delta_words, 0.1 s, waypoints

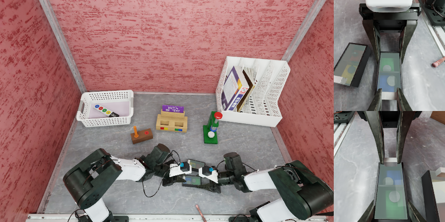R 167 864 304, -86 51 6, 7 0 100, 44. L 93 839 310, 81 58 -5, -6 0 -100, 22. Camera 884, 2 77 64, 100 -2 0

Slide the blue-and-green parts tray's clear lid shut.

R left 2 up 4 away 2 tipaway 1 open 17 L tipaway 0 open 24
